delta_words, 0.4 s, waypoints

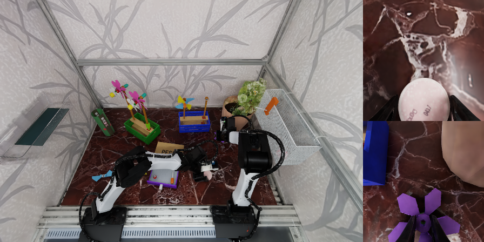R 259 840 587, -1 80 60, 100 0 1, 20. L 136 863 337, 62 79 -2, -1 -1 -100, 67. Camera 878, 0 76 65, 100 0 0

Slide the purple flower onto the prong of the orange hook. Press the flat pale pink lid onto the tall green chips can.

R up 19 away 8 tipaway 3 close 20 L right 4 up 24 away 2 tipaway 1 tipright 2 close 40
